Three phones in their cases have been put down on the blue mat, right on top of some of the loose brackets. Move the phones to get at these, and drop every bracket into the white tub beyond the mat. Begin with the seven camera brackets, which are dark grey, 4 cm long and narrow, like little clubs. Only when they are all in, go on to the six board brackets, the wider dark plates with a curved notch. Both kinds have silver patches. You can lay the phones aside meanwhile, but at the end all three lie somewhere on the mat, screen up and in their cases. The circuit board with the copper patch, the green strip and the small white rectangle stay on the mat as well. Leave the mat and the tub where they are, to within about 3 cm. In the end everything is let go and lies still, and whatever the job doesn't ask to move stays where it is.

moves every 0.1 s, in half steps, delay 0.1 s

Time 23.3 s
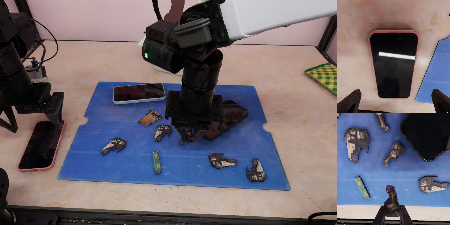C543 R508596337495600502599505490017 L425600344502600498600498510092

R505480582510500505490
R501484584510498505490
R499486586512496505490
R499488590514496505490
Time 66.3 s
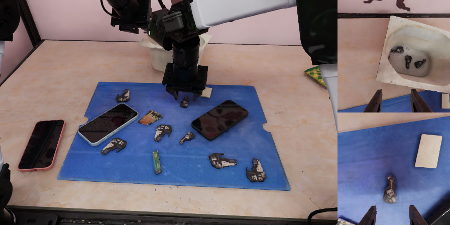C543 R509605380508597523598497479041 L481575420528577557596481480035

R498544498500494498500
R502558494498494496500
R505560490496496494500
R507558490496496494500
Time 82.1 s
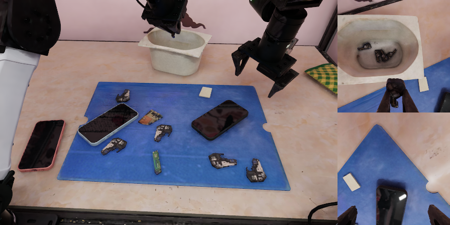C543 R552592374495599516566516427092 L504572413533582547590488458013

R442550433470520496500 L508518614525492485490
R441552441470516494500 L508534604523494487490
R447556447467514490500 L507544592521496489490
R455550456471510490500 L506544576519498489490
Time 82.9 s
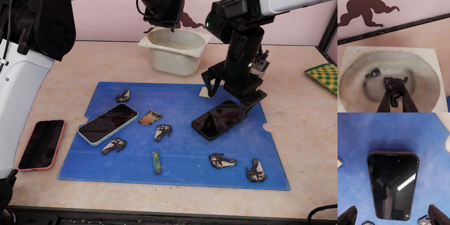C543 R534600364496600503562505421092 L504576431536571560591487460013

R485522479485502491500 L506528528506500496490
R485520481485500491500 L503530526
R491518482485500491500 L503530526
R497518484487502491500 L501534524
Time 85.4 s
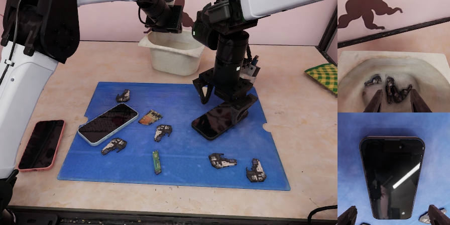C543 R531603362500600496562497421092 L504582435537569562591487461035

R508570506
R506562502
R502540508
R501526510506500502500
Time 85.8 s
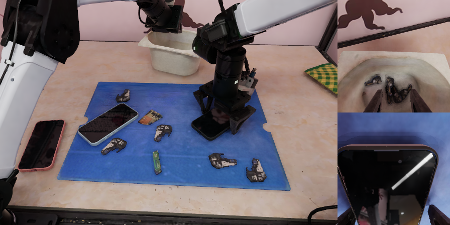C543 R532612361501600494561495421092 L504582435537569562591487461035

R502524506
R506526500
R510530495500500500493
R512534491500500498493
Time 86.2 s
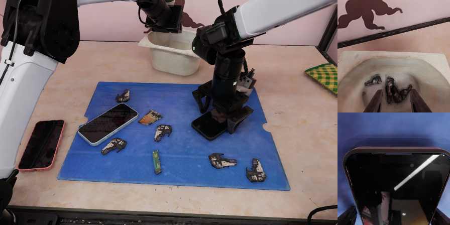C543 R531613363499600497562498421091 L504582435537569562591487461035

R513534489498500498487
R511536489498500498491
R512536491498500498460
R510536491498500498460
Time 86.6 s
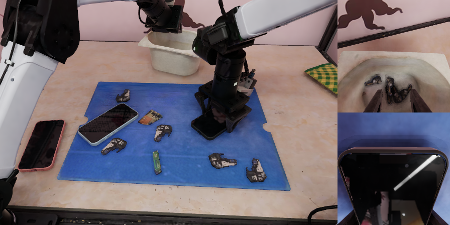C543 R531613363500600497562498421076 L504582435537569562591487461035

R508508494498500498460
R508478496498500498460
R508450496498500498460
R506422498
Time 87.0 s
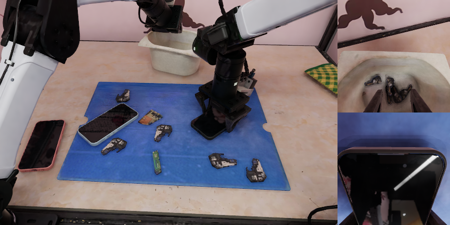C543 R531613362500600497562497421075 L504582435537569562591487461035

R504422502
R504430502
R508448496
R506458498
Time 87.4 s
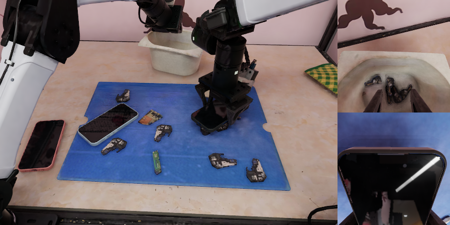C543 R531606363501600494561495421075 L504582435537569562591487461035

R504462502506500504490
R502462506508500504490
R500462508508500506490
R500462508508500506490
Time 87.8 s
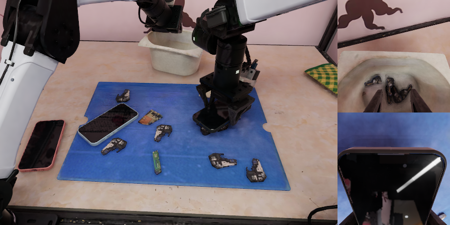C543 R532606361503600492561492421075 L504582435537569562591487461035

R500468508508500506490
R500480506506500504490
R502494502
hold
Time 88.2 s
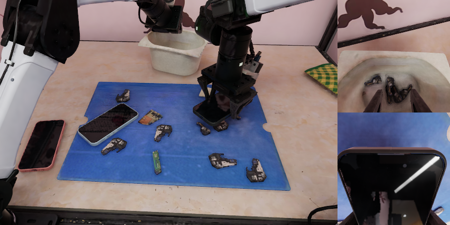C543 R532601362500600497561497421075 L504582435537569562591487461035

R500506500
R500506500
R500504500
R500504500
R500504500
R500504500
R500504500
R500504500
R500504500
R500504500
R500504500
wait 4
R488492507504484502490 L481482487498498500500
R475482515510468505490 L463466476496496502500
R465474522514456507490 L442456461494494502500
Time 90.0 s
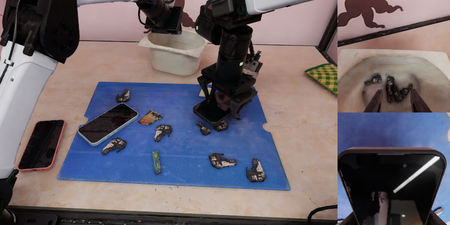C543 R532601363500600497564498423075 L503583434536570561591487461035

R458468528519448509490 L426444458494492502500
R450468531521444509490 L415454453492490504500
R448470529520440507490 L413472453490490505500
R448476529520440505490 L415494447486490507500
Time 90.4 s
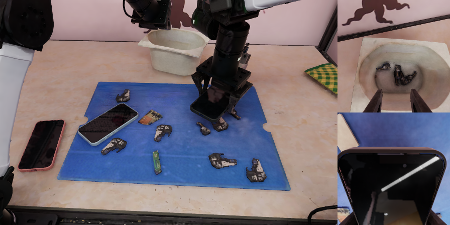C543 R527598366497600502579504439075 L493576428533572561593488465035

R450480531518438503490 L417504445482490507500
R450486533516438501490 L417506447482490507500
R450494533514438499490 L417502447482490507500
R452498531512438497490 L417504443482490507500
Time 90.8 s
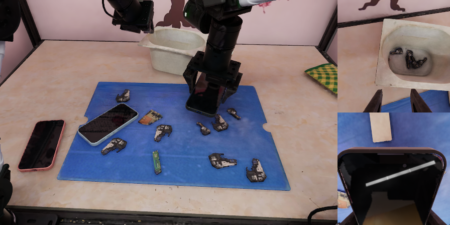C543 R521596370495600507593508464075 L481576420527577558595488471035

R452500529512438497490 L416508441480488507500
R451502527510438495490 L418512439480488507500
R451502527508438496490 L418516439480488507500
R451506525504438494490 L418520439478488507500
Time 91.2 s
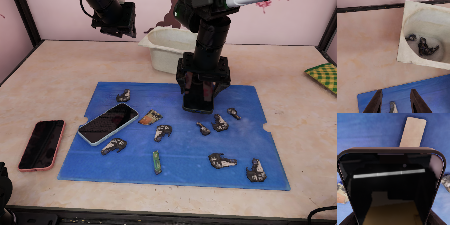C543 R515597373494599509599506492075 L468576412522581554597489478035

R455512521499438490490 L416520439478486507500
R459516514497438488490 L418522439478486507500
R461520510493438488490 L418524437478486505500
R464526508489438487490 L418526437480486505500
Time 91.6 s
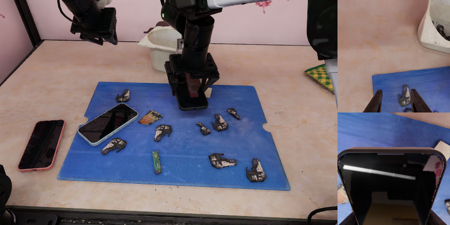C543 R509600378496600507598502520075 L456578405516585550599490486035

R464530508487440487490 L418526437480484505500
R470542504487446487490 L420530434480484505500
R474552495485454489490 L424530436480484503500
R483550489487468491490 L439528447484488503500
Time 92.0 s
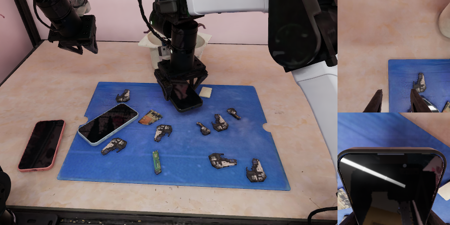C543 R503606382501600502589498545075 L443581397510588546600491496035

R489544489492480496490 L456522458486490503500
R491530488496488498490 L478516471488496503500
R491524490498492500490 L489512481490500501500
R491526490 L491512482490500501500
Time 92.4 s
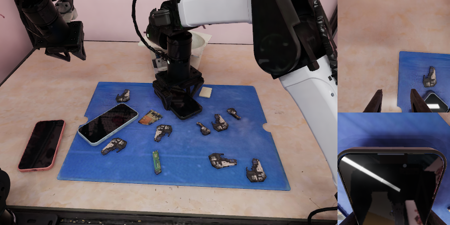C543 R503612381504600499584498554075 L437583393507590544600491501035

R491532488 L491512482490500501500
R493534486 L493512482490500501500
R497542482 L493512482490500501500
R497538482498498500514 L495510484492500500500
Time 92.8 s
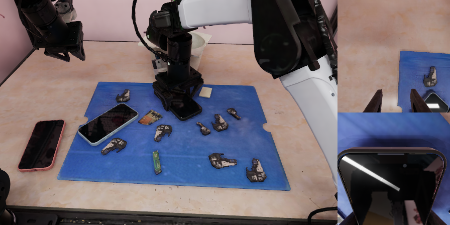C543 R503613381503600499584498554075 L437583392507590543600491501035

R495536484496498498505 L497508488494500500500
R495526488494498498512 L500506492
R493516490494498496500
R496494492494498496510
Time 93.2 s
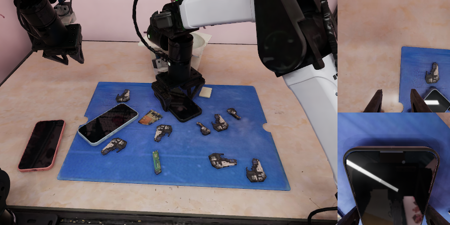C543 R503613381502600501584498554084 L436584390507591540600492502035

R496476494494498496506
R498462492494498498500
R499474490494498496500
R503482484492498496500
